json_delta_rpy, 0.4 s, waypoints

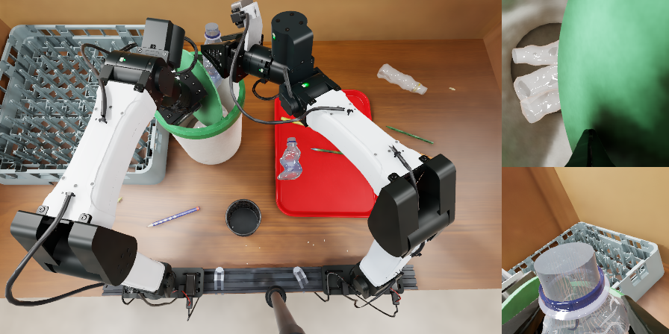R 473 101 326, 49 86 -16, 75 -51 -41, 47. L 394 156 230, 35 -15 -92, 54 -77 33, 0. Camera 63 30 785, 31 0 -95, -2 -100 0

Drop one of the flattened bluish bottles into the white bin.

{"right": {"position": {"x": -5.6, "y": -2.4, "z": 9.1}, "rotation": {"roll": 0.5, "pitch": -2.2, "yaw": 0.0}, "grip": 0.70}, "left": {"position": {"x": 0.0, "y": 0.0, "z": -0.1}, "rotation": {"roll": 0.0, "pitch": 0.1, "yaw": 0.0}}}
